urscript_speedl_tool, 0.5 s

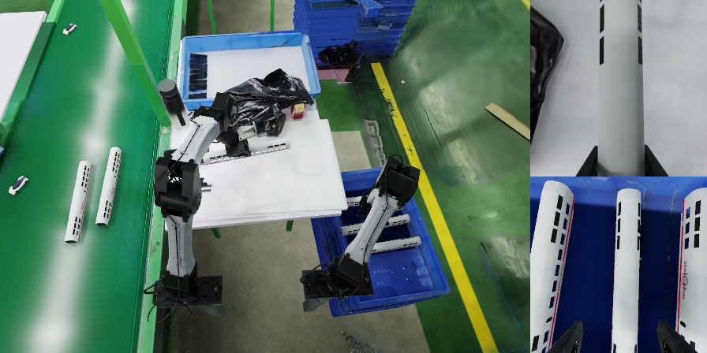R 458 1188 444, 46 88 11, 24 0 -97, 65. L -65 888 578, 47 88 12, 23 1 -97, 34. Camera 990, 0 88 47, 100 0 0

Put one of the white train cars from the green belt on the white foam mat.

speedl(in_tool([-0.001, -0.001, 0.000, 0.00, 0.00, -0.01]), a=5) # right
rq_move(81) # right
speedl(in_tool([0.036, -0.012, 0.075, -0.04, 0.00, 0.08]), a=5) # left
rq_move(192) # left
